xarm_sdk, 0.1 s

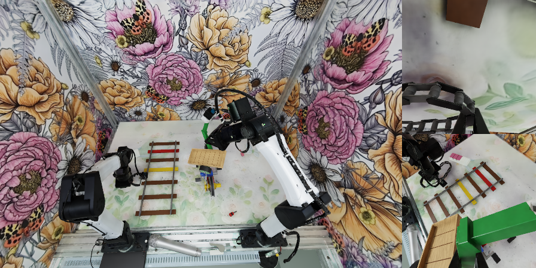R 293 -64 368, 28 68 -68, 83 -53 -19, 14. L 256 374 40, -9 25 -96, -97 -22 3, 8. Camera -98 -26 885, 63 -1 -77, -3 -100 0
right.set_servo_cartesian([292.8, -64.0, 367.7, -163.9, -45.3, 45.9])
right.set_gripper_position(126)
left.set_servo_cartesian([255.9, 373.9, 40.5, 178.1, 15.1, -77.5])
left.set_gripper_position(77)

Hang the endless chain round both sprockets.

right.set_servo_cartesian([292.6, -64.0, 367.8, -163.9, -45.3, 45.8])
right.set_gripper_position(0)
left.set_servo_cartesian([286.1, 336.2, 63.6, 186.3, 7.4, -72.6])
left.set_gripper_position(0)
